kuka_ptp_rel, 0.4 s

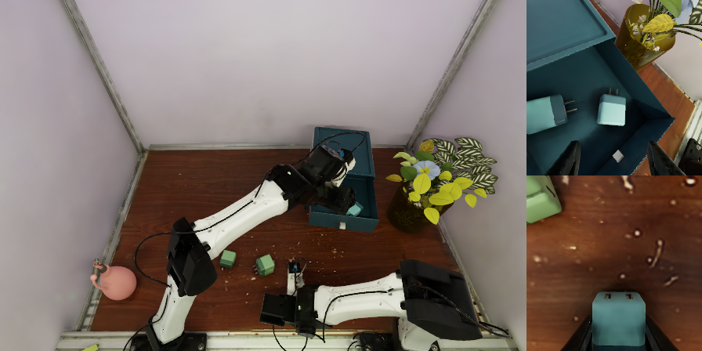R joints 80 96 50 -39 23 77, 110 -36 24, 40 2 -92, 5 -100 0, 40. L joints -55 118 120 -45 7 -18, 318 -159 258, 32 -66 -68, -67 -67 32, 59. Camera -122 48 893, 63 1 -78, 1 -100 0

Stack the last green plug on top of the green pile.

R: PTP_REL {A1 0.41, A2 -4.62, A3 3.50, A4 -7.53, A5 -0.44, A6 0.80}
R: GRIP(25.8)
L: PTP_REL {A1 1.90, A2 -9.50, A3 -10.86, A4 -1.27, A5 -0.09, A6 0.15}
L: GRIP(66.3)
